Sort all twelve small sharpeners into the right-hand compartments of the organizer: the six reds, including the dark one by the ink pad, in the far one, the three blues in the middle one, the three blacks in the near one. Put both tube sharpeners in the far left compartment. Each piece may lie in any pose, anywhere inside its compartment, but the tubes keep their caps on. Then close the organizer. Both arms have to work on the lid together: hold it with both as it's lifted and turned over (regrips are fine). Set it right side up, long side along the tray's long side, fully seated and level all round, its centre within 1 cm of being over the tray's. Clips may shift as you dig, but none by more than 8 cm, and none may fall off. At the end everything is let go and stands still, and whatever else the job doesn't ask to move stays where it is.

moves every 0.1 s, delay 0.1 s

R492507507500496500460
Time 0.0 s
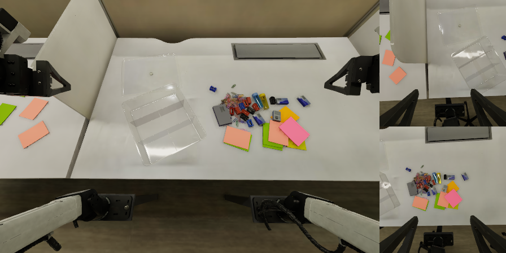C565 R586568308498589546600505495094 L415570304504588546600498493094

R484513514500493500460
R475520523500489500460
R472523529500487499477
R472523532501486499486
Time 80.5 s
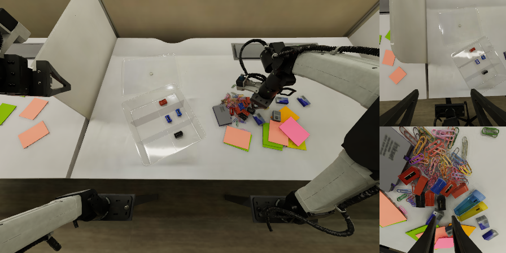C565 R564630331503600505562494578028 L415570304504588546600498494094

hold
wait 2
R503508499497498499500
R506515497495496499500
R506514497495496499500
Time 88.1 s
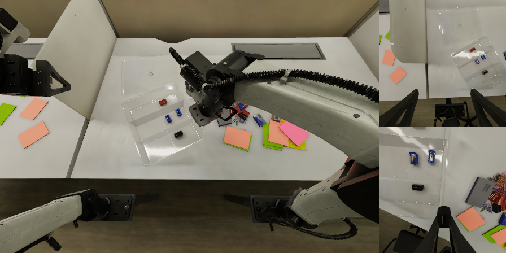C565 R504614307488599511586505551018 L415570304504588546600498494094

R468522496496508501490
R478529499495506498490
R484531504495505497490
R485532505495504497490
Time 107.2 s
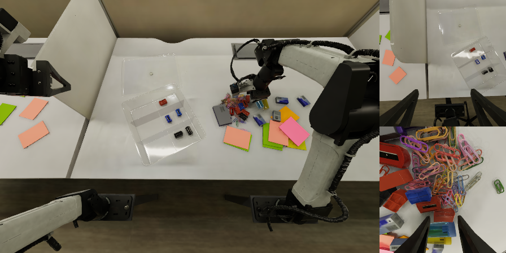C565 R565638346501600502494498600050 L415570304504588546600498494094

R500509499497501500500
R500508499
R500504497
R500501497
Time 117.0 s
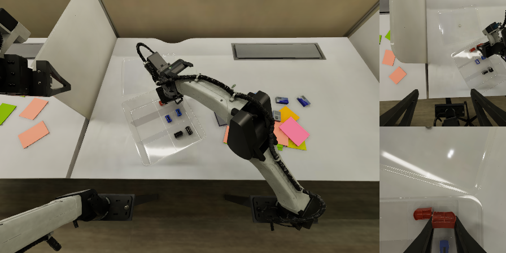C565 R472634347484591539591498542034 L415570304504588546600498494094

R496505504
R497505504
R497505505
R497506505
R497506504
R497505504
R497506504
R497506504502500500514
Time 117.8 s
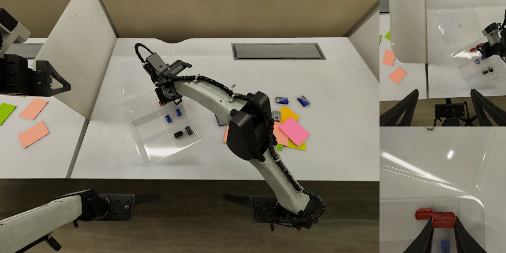C565 R472633347484590539591498542034 L415570304504588546600498494094

R497506504502500500509
R497506504501500500505
R497506503
R497506503
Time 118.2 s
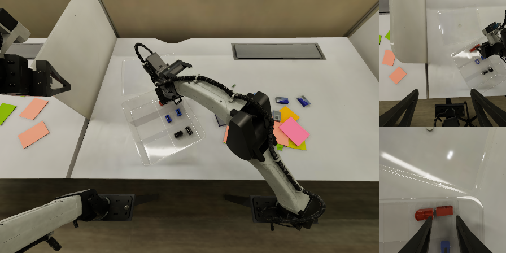C565 R471633347484590540591497542043 L415570304504588546600498494094

R498507503
R498507503
R498497503502500501500
R498487503503500503500
R498469503505500505500
R498451503508500507500
R502436502509498508500
R505426503511496509500
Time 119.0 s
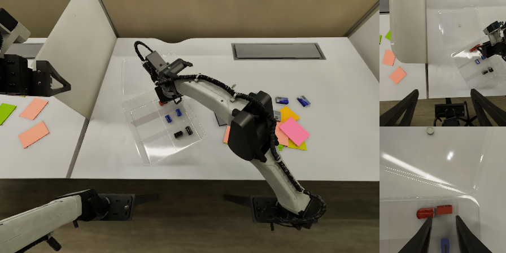C565 R472630347483589541591498542043 L415570304504588546600498494094

R516438502509491505500
R526456502506486500500
R536479501503481495500
R542492502500478493500
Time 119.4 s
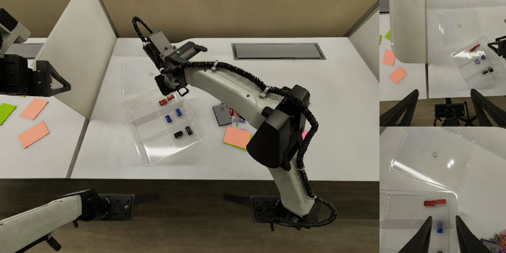C565 R476613346478586546588497548043 L415570304504588546600498494094

R530495502500481495500
R526492500501479496500
R528489497501476495500
R521489495501480497500
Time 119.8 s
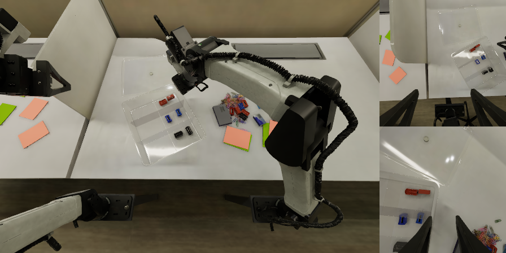C565 R490616347481590540579490560043 L415570304504588546600498494094

R525487497501478496500
R532490496500477495500
R526493494500481496500
R531494492499480495500
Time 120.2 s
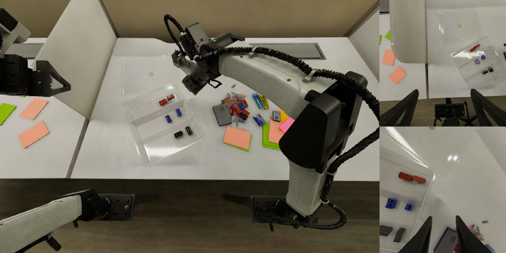C565 R499615346480591536567486573043 L415570304504588546600498494094

R534495491498477493500
R526495490498480495500
R532496489497479494500
R537497487496477492500
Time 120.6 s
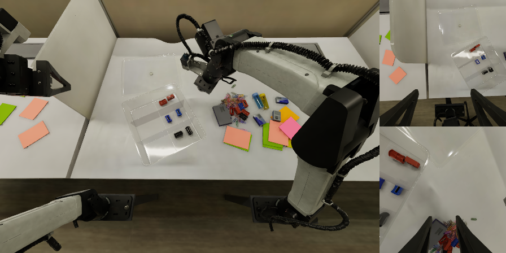C565 R509616347482593533554481582043 L415570304504588546600498494094

R529497486496480494500
R533497486495479493500
R536499484495477493500
R529499484495481495500
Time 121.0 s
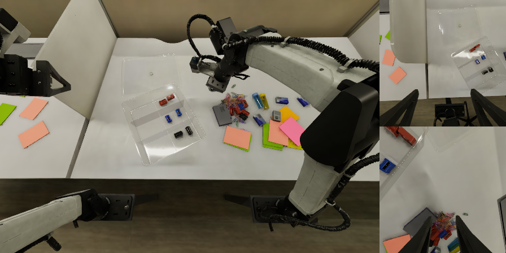C565 R519616346486595529538479590043 L415570304504588546600498494094

R533499484495480494500
R536498484495477493500
R528498484495480495500
R533499483495479494500
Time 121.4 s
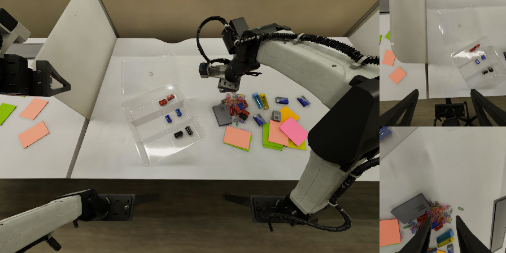C565 R530618346490596525521478595043 L415570304504588546600498494094

R536500482495478493500
R529499482495481495500
R533499481494480494500
R536500479494479492500
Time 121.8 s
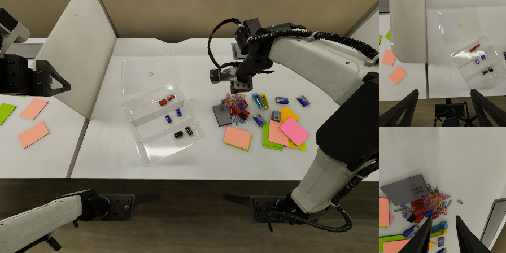C565 R540619345494598521505479598043 L415570304504588546600498494094

R531500478494481493500
R534504479493482493500
R533507482493482493500
R527507483493485495500
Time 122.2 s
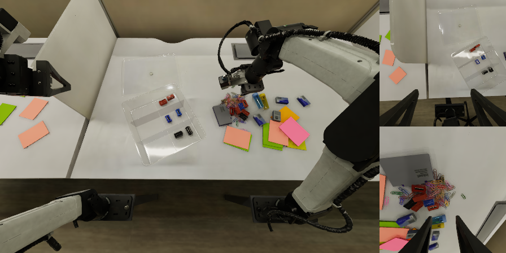C565 R549620343497598518488482598043 L415570304504588546600498494094

R523511483492489496500
R517514484491491497500
R515517483491493498500
R514519483490495498500
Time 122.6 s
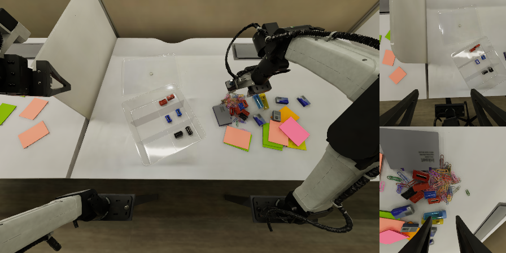C565 R555622343499599516479484596043 L415570304504588546600498494094

R513520483490496499500
R510519485490497499500
R509522485489498500500
R508524485489498500500
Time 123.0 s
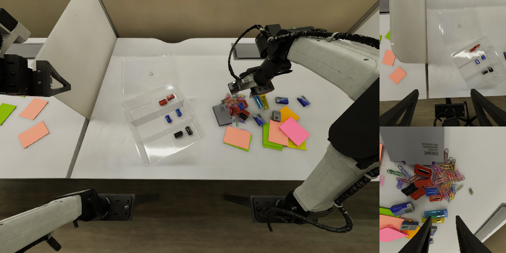C565 R558623342500599515476486596043 L415570304504588546600498494094

R509525485488498500500
R509524485489498500500
R507522485489498500500
R506518485490498500500
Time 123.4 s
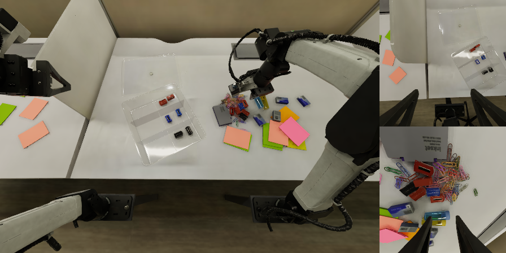C565 R559626342501599512476489596043 L415570304504588546600498494094

R505516485491498500500
R504515485491499500500
R504514485491499500500
R504515485491499501500
R504514486491499501500
R504514485491499500500
R504514485491499500500
R505514486491499500500
R504514485491499501500
R504514485491499501500
R504514485492499500500
R504514485492499500500
R500500500500500500500
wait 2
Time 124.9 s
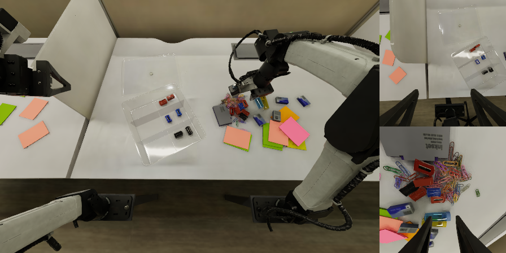C565 R560627342501599511475489596043 L415570304504588546600498494094

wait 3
R502505497498501501500
R503508495497501500500
R503510493496501500500
R503512492495501500500
R504515491494501500500
R505517489494501499500
R505519488493501499500
R505519488493501499500
R504516491494501500500
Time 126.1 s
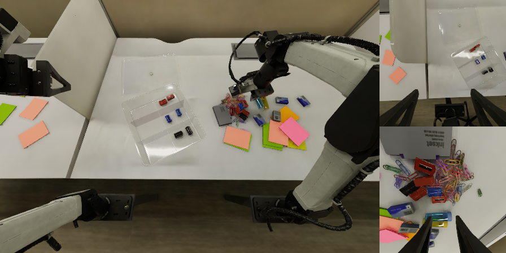C565 R560627341502599510476490597043 L415570304504588546600498494094

R504516491494501500500
R504516491494501500500
R503516491494500499500
R503516491494500499500
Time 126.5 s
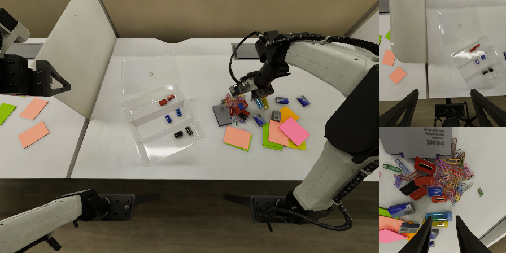C565 R561627341502599510476491597043 L415570304504588546600498494094

R503515491494500500500
R502515491494500500500
R502515491494500500500
R502515491494500499500
R502515491494500500500
R503515491494500500500
R502515491495500500500
R502514491495500499500
R503514491495500500500
R502513492495500500500
R502513492495500500500
R502513492495500500500
R502513492495500500500
R502513492495500500500
R502513492495500500500
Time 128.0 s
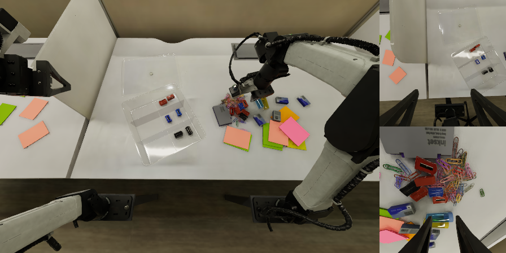C565 R561628341502600509476492597043 L415570304504588546600498494094

R502510494496500500500
R501505496
R500501498
R499501498
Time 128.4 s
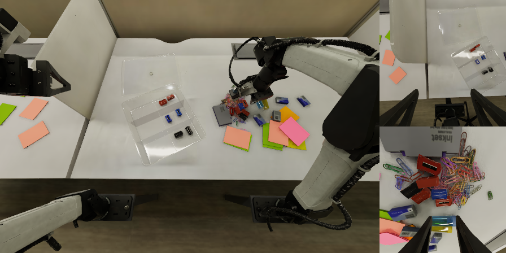C565 R561631340503600506477495597043 L415570304504588546600498494094

R499501498
R499501498
R499501498
R499501498
R499501498
R500501498
R500501498
R499501498
R499507499498498500500
R499512501497497500500
R499517501496497499500
R499515502496498500500
R498508503
R498503505500498500500
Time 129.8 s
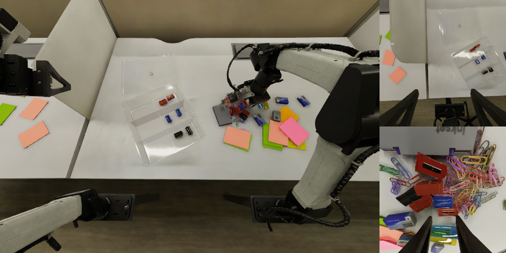C565 R562637338504600500476501597042 L415570304504588546600498494094

R498504505500498500500
R498507505499498500500
R498509505
R499511504498498500500
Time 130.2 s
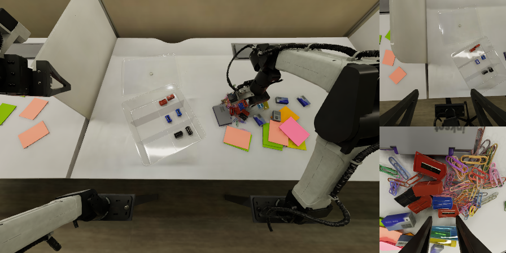C565 R562637339504600500476501597042 L415570304504588546600498494094

R499511502497498500500
R499511502497498500500
R499511500497498500500
R499511499497499500500
